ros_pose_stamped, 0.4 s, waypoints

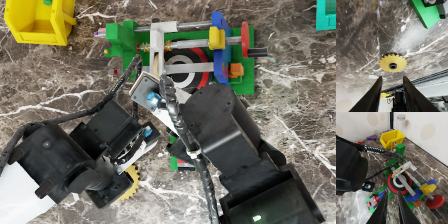R 350 -30 177, 46 68 -58, 83 -56 0, 22. L 227 124 64, -18 19 -97, -74 -67 1, 43. Camera 299 -189 692, 7 32 -95, 3 -95 -32
right_pose: {position: {x: 0.3505, y: -0.0300, z: 0.1770}, orientation: {x: -0.783, y: -0.418, z: -0.407, w: 0.217}}
right_gripper: {position: 0.0216}
left_pose: {position: {x: 0.2265, y: 0.1243, z: 0.0635}, orientation: {x: -0.906, y: 0.404, z: 0.120, w: 0.050}}
left_gripper: {position: 0.0432}

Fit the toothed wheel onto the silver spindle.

right_pose: {position: {x: 0.3504, y: -0.0299, z: 0.1770}, orientation: {x: -0.783, y: -0.418, z: -0.407, w: 0.217}}
right_gripper: {position: 0.0221}
left_pose: {position: {x: 0.2218, y: 0.1280, z: 0.0356}, orientation: {x: -0.904, y: 0.408, z: 0.118, w: 0.050}}
left_gripper: {position: 0.0440}
